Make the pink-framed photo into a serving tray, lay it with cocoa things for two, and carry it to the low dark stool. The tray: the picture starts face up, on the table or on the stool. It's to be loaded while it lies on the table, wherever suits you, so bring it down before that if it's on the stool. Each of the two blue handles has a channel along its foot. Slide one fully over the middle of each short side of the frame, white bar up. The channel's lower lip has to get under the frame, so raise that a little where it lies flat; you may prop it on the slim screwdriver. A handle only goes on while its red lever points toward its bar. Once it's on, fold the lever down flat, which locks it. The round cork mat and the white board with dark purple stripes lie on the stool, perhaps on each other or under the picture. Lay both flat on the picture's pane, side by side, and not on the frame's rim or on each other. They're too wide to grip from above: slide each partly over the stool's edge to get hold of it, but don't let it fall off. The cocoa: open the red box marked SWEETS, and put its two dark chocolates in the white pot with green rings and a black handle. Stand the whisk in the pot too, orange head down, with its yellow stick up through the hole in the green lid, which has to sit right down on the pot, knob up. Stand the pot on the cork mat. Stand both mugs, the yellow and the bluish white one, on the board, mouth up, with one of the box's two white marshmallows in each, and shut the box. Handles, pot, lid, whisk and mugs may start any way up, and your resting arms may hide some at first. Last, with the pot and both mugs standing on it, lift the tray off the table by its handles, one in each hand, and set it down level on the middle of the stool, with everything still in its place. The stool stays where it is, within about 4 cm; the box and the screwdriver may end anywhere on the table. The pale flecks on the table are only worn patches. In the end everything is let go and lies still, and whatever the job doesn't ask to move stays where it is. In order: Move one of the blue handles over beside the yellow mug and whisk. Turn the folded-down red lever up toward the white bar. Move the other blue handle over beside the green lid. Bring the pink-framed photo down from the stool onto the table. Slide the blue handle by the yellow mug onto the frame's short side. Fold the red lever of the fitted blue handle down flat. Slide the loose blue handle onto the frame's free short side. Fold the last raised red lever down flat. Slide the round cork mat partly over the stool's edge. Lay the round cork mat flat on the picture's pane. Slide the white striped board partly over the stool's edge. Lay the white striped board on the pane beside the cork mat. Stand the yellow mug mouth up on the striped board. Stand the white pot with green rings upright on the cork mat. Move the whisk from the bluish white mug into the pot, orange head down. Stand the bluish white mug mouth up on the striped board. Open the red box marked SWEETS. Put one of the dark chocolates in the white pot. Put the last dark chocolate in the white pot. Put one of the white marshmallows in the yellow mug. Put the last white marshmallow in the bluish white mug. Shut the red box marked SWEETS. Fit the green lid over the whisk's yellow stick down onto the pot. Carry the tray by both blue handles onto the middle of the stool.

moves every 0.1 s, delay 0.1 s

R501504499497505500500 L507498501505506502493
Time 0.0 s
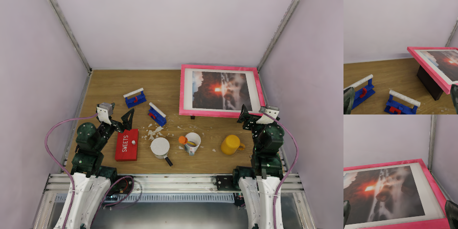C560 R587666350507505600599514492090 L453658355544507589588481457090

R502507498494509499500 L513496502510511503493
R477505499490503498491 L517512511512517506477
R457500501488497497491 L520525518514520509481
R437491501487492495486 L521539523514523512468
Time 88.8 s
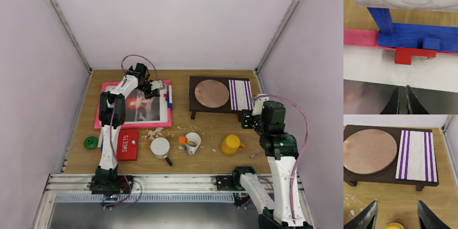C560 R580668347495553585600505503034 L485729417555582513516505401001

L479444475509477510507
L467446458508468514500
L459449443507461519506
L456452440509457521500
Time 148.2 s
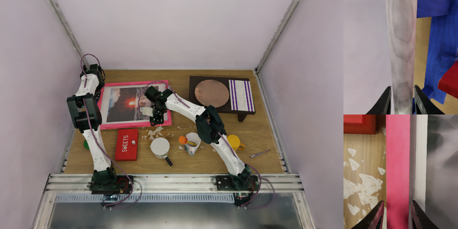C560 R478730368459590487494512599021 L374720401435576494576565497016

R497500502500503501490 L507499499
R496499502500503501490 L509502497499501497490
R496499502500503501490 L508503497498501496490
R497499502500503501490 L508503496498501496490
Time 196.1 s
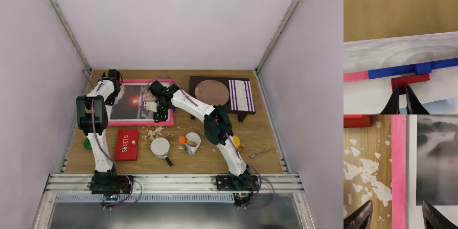C560 R484719370459591495501505600044 L400729403453586519512485598000

L503507494497500498500
R508494502499504501500 L502505493496500498500
R515488504498509501500 L502502492496500498500
R534475507497517502492 L502494491496500499500
R551459510496524503492 L503485489496499499500
R565440515498529505488 L508473490497500500500
R570427519499532507493 L511458494500499502500
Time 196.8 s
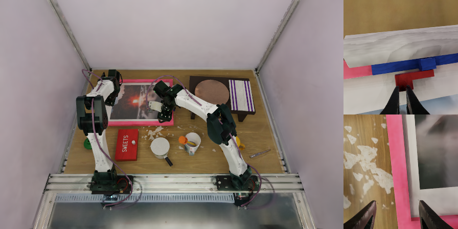C560 R492718370460592496514511598036 L401730401456588516512489599000

R570431515498532507489 L511452506507500502500
R570442510496532505493 L511449516512501502500
R569456507494531504490 L519455518516505498514
R569463506493531504494 L525458521519508494506
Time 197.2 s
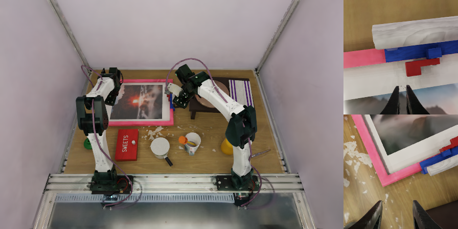C560 R514697379454588513546511588022 L404725399459590513513492599001

R571467507493532505491 L541456518524516487507
R573469509494534505495 L556457514527522481500
R578474511495536506493 L570456511531528477510
R581480513495538506500 L578453514534531474508
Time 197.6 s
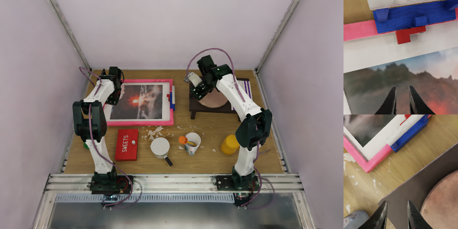C560 R532689383456587522569517571013 L415721398475593526521479595007

R583491513495538507495 L582453517537533472511
R583500513495538506500 L584453518538534471506
R576508510495535506500 L585453517539534470509
R569509512497533506500 L586450517540534469505
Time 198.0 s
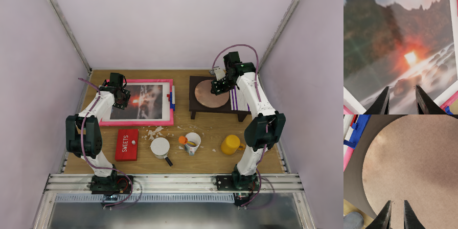C560 R560690389464587533591525534006 L441716397517585550535447577020

R560507512499529505500 L586447515541534468508
R554506513500527504500 L586443514543534468505
R546506512501523504494 L585443511544534467506
R541508511500520503494 L585441507545533466500
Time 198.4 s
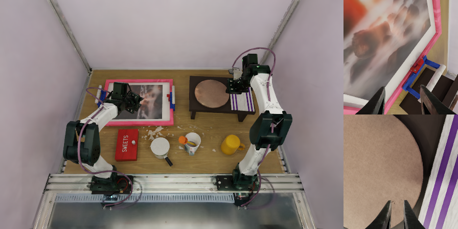C560 R575692392470587540595528510003 L462714396551565556535425556028

R530510508499515502500 L583446503543532465505
R522509506499511501500 L581456499540532466500
R512506504500506501500 L575467496534530468500
R508503502500504500500 L571472493531528470500
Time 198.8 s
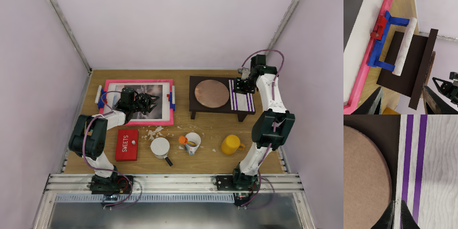C560 R583694394474586543595531496000 L486711396580533549522406527033

R506503501 L556470494528522475500
R505503500 L542467496525516480500
R505503500 L524456502523508485500
R505503500 L513449507522503488500
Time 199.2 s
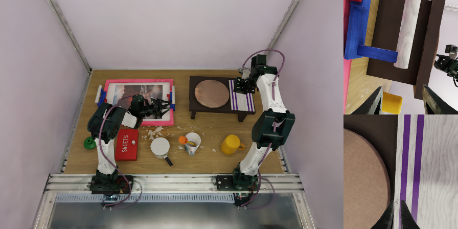C560 R583694395474586543595531495000 L502716392593514533508402517033

R505503500 L509454508519501491500
R504502500 L507462507516500493500
R503501500 L507466507515500494500
L507467507514499495500
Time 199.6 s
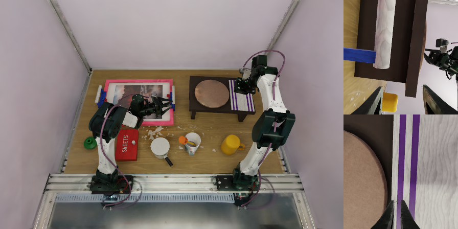C560 R584694395474586544595531494000 L504711393595507532504401510033

L506470506513499495500
L504478504510499496500
L501484503507499497500
L499489503504498498500
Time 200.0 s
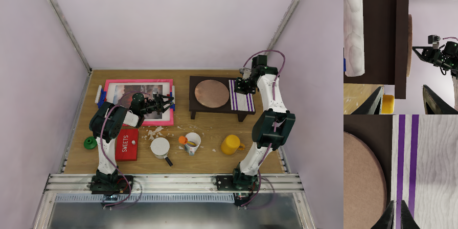C560 R584694395475586544595531493000 L506705394595501531501400502033

L498494502
L498498501
hold
hold
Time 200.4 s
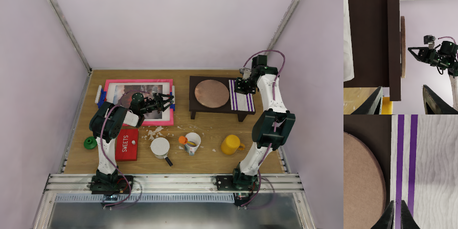C560 R584694395475586544595531493000 L506703394595499532499400498033

hold
hold
R500502503502500500500
R499505505503500499500
R497513503502500499500
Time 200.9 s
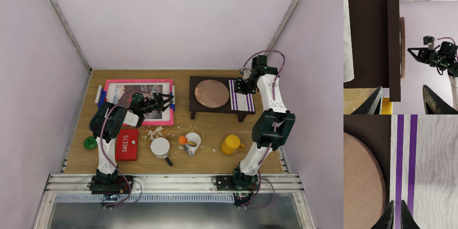C560 R584696395475587543595531493000 L505703394595499532499400498033

R495517501
R494515500501499499500 L499502499
R494510501 L500503499
R494508501 L500504499
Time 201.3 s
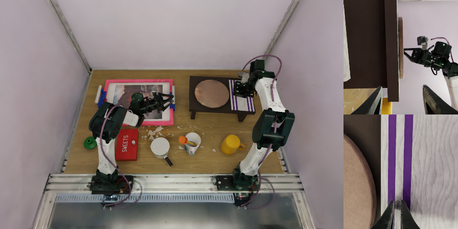C560 R585701394476587544595530493000 L505702394595498532499400498033

R494510501 L499504499
R494510501 L499504500
R494510501 L500503500
R491510501498500501500
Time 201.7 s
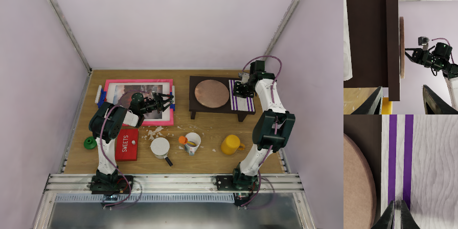C560 R585701394476586545595530493000 L505703394595499532499400498033

R488509502
R480509502
R472510503
R464510502
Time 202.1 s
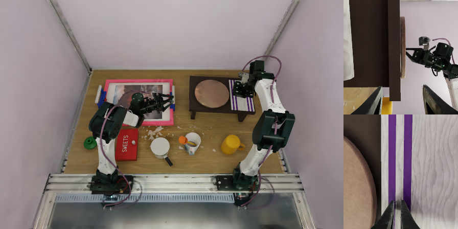C560 R584701395477586546595530491000 L505703394595499532499400499033

R460510501497499501500
R459510498497499502500
R460510497496499502500
R464506499
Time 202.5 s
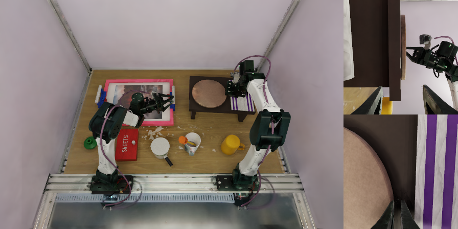C560 R574702396477586546595529493000 L505703394595499532499400499033

R465506498
R465506498
R465505498
R471505498497499501500
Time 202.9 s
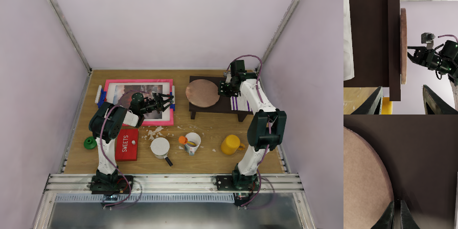C560 R565702397477586546595530493000 L505703394595499532499400499033

R477505498497499501500
R485505498497499501500
R488505498497499500500
R489505498497498500500
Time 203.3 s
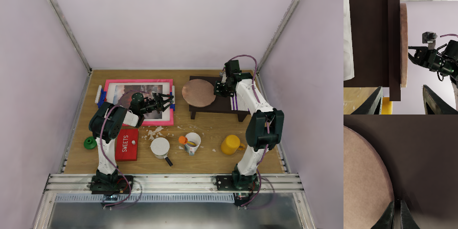C560 R561702397477586546595530492000 L505703394595499532499400499033

R489505498497498500500
R489505498497498500500
R490505498497498501500
R491505497497498501500
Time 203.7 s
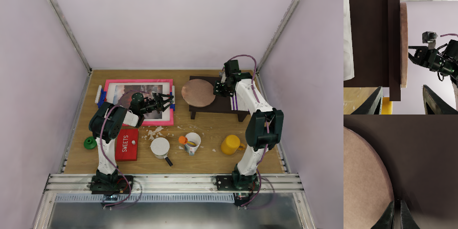C560 R560702397477586546595530493000 L505703394595499532499400499033

R495505496497499500500
R497505495497499500500
R497505495497499500500
R498505495497499500500
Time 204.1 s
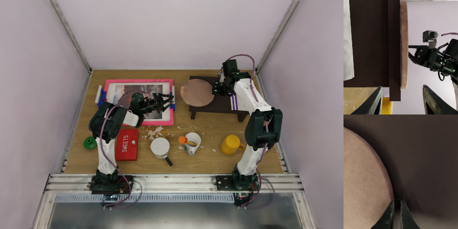C560 R559702397476585546595530493000 L505703394595499532499400499033

R499505495
R499505495
R499505495
R499505495
R499505495
R499504496
R499504497
R499504497
R499504497
R499504497
R499504497
R499504497
R499504497
R499504497
R499504497
R501502493497498500500 L504501502
R504501490496497500500 L508502503500499501500
R516494487494497499500 L519502505
R528487483493497498500 L530505505
R551481479491499494500 L535508505
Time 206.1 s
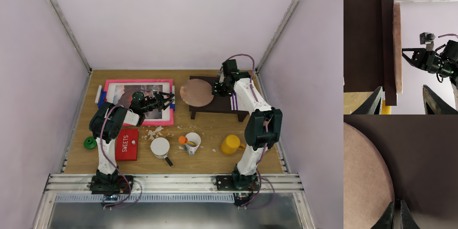C560 R559702395474588541595530495000 L509700396594497533498400496033

R571476478491501490500 L533513506497500501500
R582475477491501484500 L526515508497499502500
R583473477491500480500 L522514509497499502500
R580475476491498477500 L517511507497499502500
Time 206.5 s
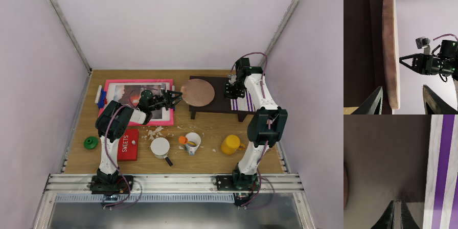C560 R575700388480594527597523489000 L517700397595497532498400496033

R579477476490498476500 L514510504
R577482480493499478500 L509512501
R574484485495500479500 L506513501
R561491490499500484500 L505512500
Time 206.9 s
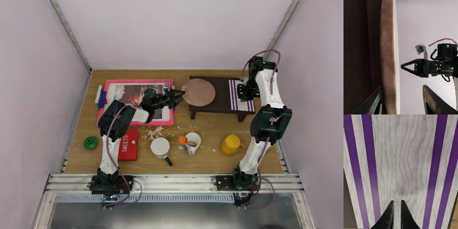C560 R594698381496599512599506489000 L521700399595497532498400496033

R549495496502500488500 L504511499
R536495500505499491500 L504512499
R528495501505500493500 L504512499
R523492505507500493500 L504511499499500501467
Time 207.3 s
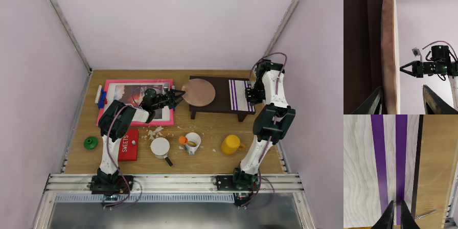C560 R603700377501600505599499489000 L521700399595497532498400497033

R522490507508501493500 L503508499499500501467
R522490507508502493500 L501503500500500500481
R522490507508502493500 L500501500500500500490
R521490507508502493500 L500501500500500500490
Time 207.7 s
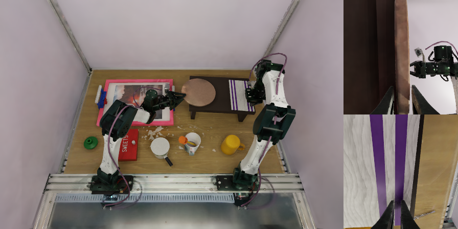C560 R604700377501600505600499491000 L522702399595498532499400498010

R521490507508502493500 L500501499500500500490
R521490507508502493500
R518491507507502494500
R510491506506501496500
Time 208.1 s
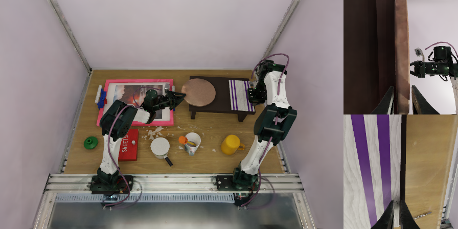C560 R608701377504600507599496489000 L522702399595498532499400498010

R500491505504499498500
R494491503503498500500
R493492500
R493494500
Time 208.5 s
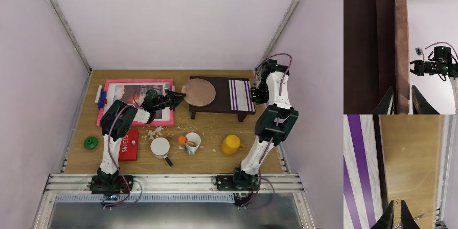C560 R611700379509599511599493488000 L522702399595498532499400498011

R494497500
R494499500
R495500500
R497500500
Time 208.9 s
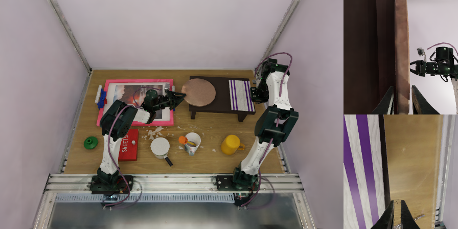C560 R610698379509599512599493488000 L522702399595498532499400498011

R497501499
R498500500
hold
hold
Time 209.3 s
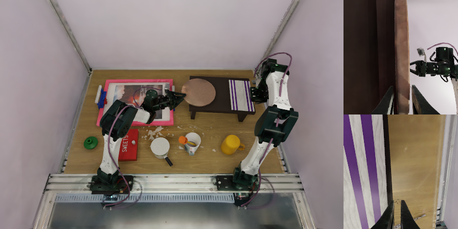C560 R609698378508599512599494489000 L522702399595498532499400498011

hold
R500502500
R500502500
R500502501500501501500 L499500500
R500502501 L499499500499500501490
L499495499498501502490
